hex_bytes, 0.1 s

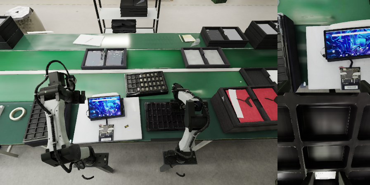R 271 965 470, 0 100 -4, 3 -4 -100, 35. L -347 684 413, -3 89 45, 100 1 3, 94. Camera 990, 1 83 55, 100 -1 0

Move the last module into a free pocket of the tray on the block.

8008178357C88038019EA800800800800800800000
